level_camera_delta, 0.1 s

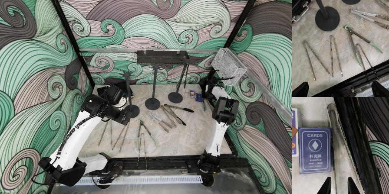R 547 798 678, 24 90 37, 95 -15 -26, 25. L -130 567 344, 15 92 37, 92 0 -40, 94. Camera 865, 1 76 65, 100 -1 0

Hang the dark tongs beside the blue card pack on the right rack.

R496500493500500500501 L500500500500500500500
